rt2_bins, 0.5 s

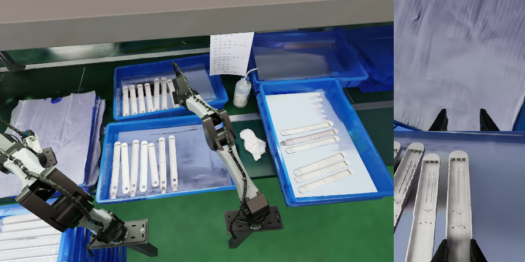R 653 -20 36, 74 9 -66, 14 -99 2, 25. L 259 496 166, 45 18 -88, 38 -93 1, 36. Camera -170 -40 939, 54 -4 -84, -10 -100 -2

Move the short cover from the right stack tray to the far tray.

0 128 128 128 128 128 127 217 128 128 128 128 128 128 160
